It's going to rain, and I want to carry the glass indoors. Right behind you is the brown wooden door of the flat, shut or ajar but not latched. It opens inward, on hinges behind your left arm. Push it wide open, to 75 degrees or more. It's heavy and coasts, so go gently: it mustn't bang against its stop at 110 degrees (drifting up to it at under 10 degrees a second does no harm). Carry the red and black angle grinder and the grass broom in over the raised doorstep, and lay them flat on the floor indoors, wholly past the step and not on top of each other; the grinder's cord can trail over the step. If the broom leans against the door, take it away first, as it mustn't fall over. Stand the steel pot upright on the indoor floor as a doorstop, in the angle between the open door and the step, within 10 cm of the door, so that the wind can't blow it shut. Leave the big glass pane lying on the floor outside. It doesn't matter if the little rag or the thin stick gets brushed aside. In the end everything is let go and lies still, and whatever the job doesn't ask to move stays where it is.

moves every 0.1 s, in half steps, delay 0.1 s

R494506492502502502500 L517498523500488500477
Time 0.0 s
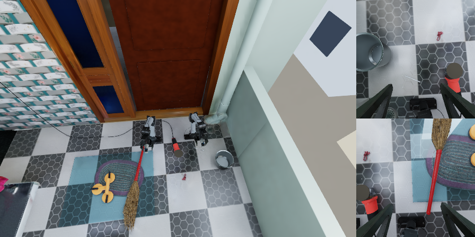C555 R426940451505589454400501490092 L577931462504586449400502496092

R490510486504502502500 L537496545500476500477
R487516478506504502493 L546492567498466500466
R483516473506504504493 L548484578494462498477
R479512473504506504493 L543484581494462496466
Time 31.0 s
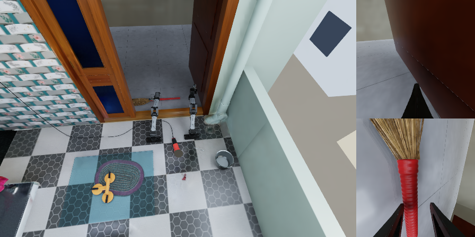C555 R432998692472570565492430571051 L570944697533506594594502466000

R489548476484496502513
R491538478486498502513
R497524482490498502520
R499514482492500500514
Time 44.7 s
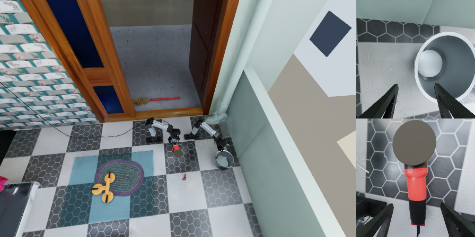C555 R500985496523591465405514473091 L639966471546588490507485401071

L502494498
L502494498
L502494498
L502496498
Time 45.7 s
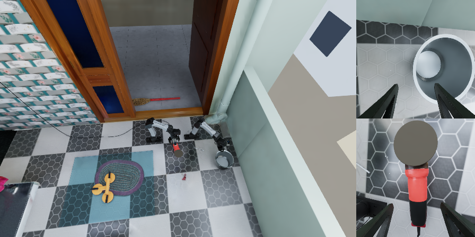C555 R501986496524591465405514473091 L641965470548587488507482402071

R496536484 L504558504504500506500
R500532486 L500566510508500508500
R500532488 L498566514508500510500
R502530490 L500562512508500508500
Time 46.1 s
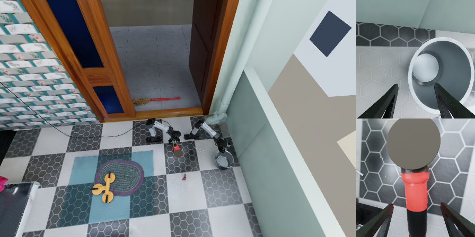C555 R501993493523590464405514473091 L644970467550586486506481402071

R502530490 L500560512508500508500
R504530492 L500560514508502508500
R504530492 L502560516508502508500
R504528494 L502558516508502508500
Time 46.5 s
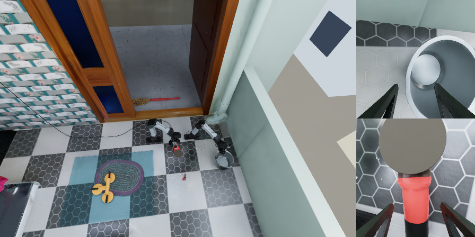C555 R502997491523590463405513473091 L645974466550585486506480402071

R504528494 L503558518508502510500
R506526496 L501558518508500510500
R506524496 L501556518506500508500
R506522498 L498552516506502508500
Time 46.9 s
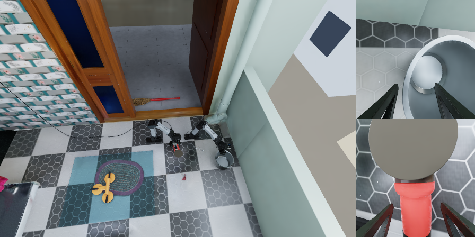C555 R503999490523590463405513473091 L647978465550585486506481402071

R506520498 L497550518508502510500
R504516498 L497548518508502510500
R502514498 L497544518506502508500
R502512500 L497536518504502508500
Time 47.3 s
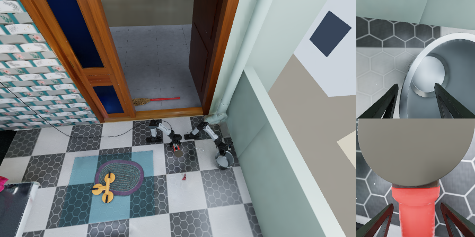C555 R504999489522590463405513473091 L649982464550586487506481402071

R502510500 L493534520506502508500
R502510500 L491538520506502510500
R502508500 L491538518506502508500
R500506502504500500460 L491536518506502508460
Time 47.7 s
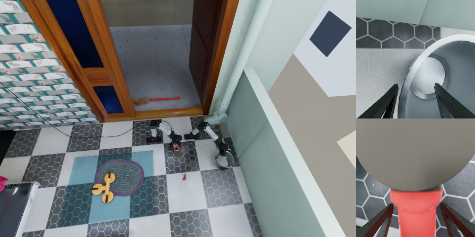C555 R504999488522590463405512472091 L650983464550586487506481402071

R500504502504500500460 L489534520506502508460
R500504502504500500460 L489534522506502510460
R498504502504500500460 L487532520506502510468
R498504502504500500460 L487532518506502510479
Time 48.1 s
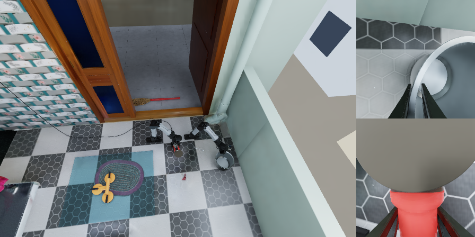C555 R504999488523590463405513472064 L650983464550585487507481402016

R498504502504500500460 L488530516506502508489
L488528516506502508489
R498504502 L488528516506500508489
R498488502 L488512516506500508490
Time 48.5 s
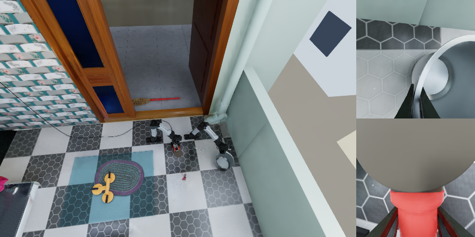C555 R504999488523590463405513472064 L650983464550585486505481402011

R498472502 L488496516506500508490
R500452502 L492474514504498508490
R506432500 L492456512504498506490
R516412496502502490460 L502432508
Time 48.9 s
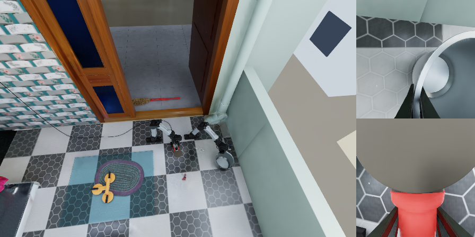C555 R502999489518592465405507471061 L648983466547588488505483402011

R528390493501502482460 L508412498
R544392487497504472460 L514418492494498492490
R557398480491504466490 L522428485490498486490
R557406476487504466490 L527436481489498484490
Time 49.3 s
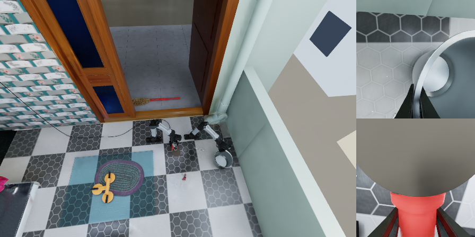C555 R497999492509595471404500471061 L645980469540591493506489401011

R553410474487506468490 L527438481489498484490
R551412474487506470490 L527438481489498484490
R551412474487506470490 L527438481489498484490
R547418475487504470490 L523444483488498486490
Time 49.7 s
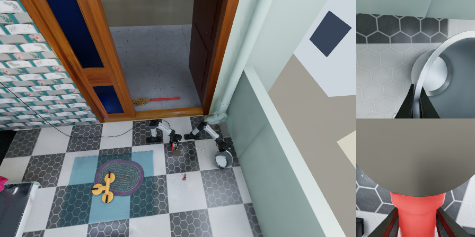C555 R499999492512595471404503471061 L646978468542591492506489401011

R537434479489504476490 L516456487490498490490
R520462485490504486490 L508468492492498494490
R510486490494502496490 L504476496494498496490
R502498496 L500484498
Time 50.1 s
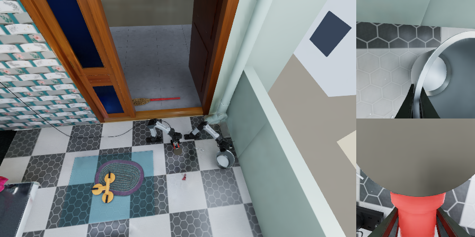C555 R504992489522592466405512472061 L649974467545589490506486401011

L500486498
L500486500
L500486500
L498488500
L498488500
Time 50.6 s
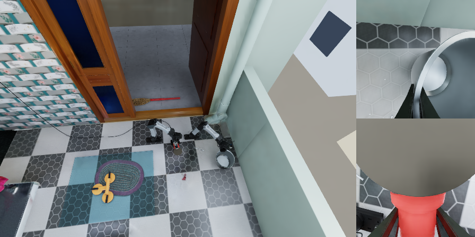C555 R504992489522591465405512472061 L649974466546588490506485401011

L498492500
L500496500
hold
hold
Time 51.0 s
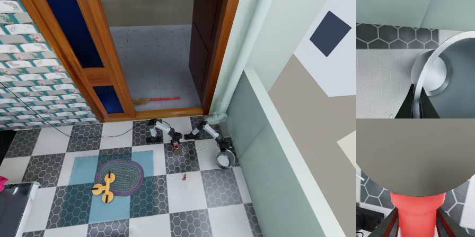C555 R504991489522591465405513472061 L649972467546588489506484401011

hold
R499500522502496502490 L491490526500498502490
R497496546502492502490 L482480553500494504490
R494494560502490504490 L478470571500492504490
R492490570504488502490 L468476579502492504490
R488486568504488500490 L460494579504494510490
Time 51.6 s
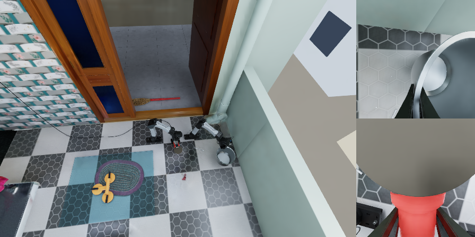C555 R503992496520592467406509467061 L647963476549587490512481403011

R486482564502490498490 L454510577506496514490
R484482564502490500490 L456516575506496514490
R480486565502488502490 L454512573504496514490
R478488561502488502490 L454510571504498512490
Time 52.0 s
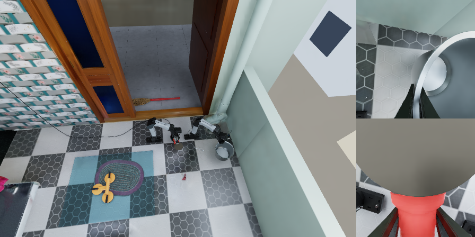C555 R502989505522593469408509461061 L642959488547588493519482403011

R480486561502488500490 L452510571504496512490
R476486561500488500490 L450512570504496512490
R474488559500488502490 L450516568504496514490
R474488561502486502490 L450518566504496512490
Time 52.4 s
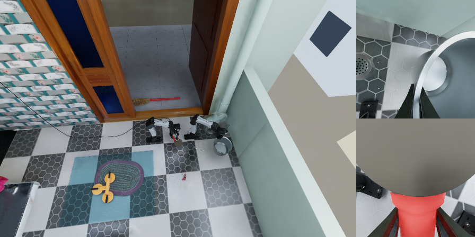C555 R500987516524593472412509454061 L636954501547588495525482405011

R474488559502486502490 L450520566502494512490
R474488559502486502490 L450522564502494514490
R472490559500486504490 L448522562502492514490
R470490559500484504490 L448524560502492514490
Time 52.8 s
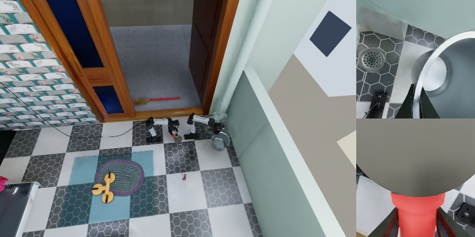C555 R497985527526593475416509446061 L628950515547588499534481408011

R470492557500484504490 L448526558502492514490
R470492557502484504490 L446526558502492514490
R468492557500484504490 L446526556502490514490
R468492555500484504490 L446528554502490514490
